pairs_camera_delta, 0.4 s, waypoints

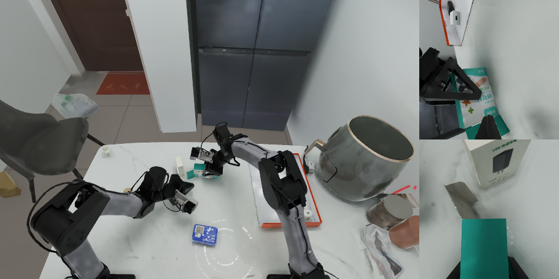R -20 132 939, -57 51 65, 10 -74 67, 39. L -73 184 869, 73 -4 68, -31 87 39, 0. Camera 846, -1 -64 -77

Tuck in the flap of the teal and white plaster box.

R: position x=-2 y=-6 z=+2 rotation rx=+1.4 ry=-0.2 rz=+0.2 grip=-7 | L: position x=+0 y=+0 z=+0 rotation rx=+0.0 ry=+0.1 rz=-0.1
